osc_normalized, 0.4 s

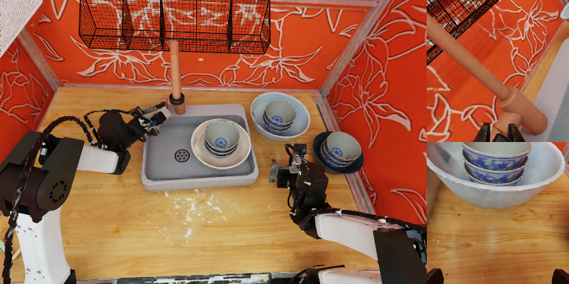R 354 -299 74, 89 -9 -45, -5 -99 10, 93. L 515 108 152, 76 -65 3, -44 -55 -71, 17. Camera 0 0 717, 56 -7 -83, -3 -100 7

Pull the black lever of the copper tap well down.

[0.000, 0.000, 0.000, 0.000, 0.000, 0.000, -1.00, -0.017, -0.002, -0.028, 0.008, -0.112, -0.001, 0.80]
